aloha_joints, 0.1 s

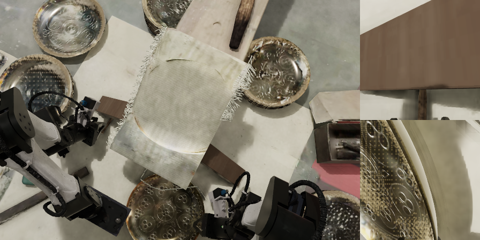R joints 2 127 20 -3 -33 -21, 83 -105 38, -32 54 -78, 17 -78 -61, 22. L joints 56 122 24 24 38 49, 218 341 55, 62 -16 -76, -4 -98 18, 34. Camera 155 2 1039, 20 10 -98, 47 -88 0
[0.980, 2.125, 0.412, 0.411, 0.659, 0.859, 0.36, 0.027, 2.225, 0.344, -0.058, -0.579, -0.369, 0.23]

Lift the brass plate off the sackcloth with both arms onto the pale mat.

[0.980, 2.125, 0.412, 0.411, 0.659, 0.859, 0.37, -0.063, 2.112, 0.379, -0.265, -0.511, -0.457, 0.24]
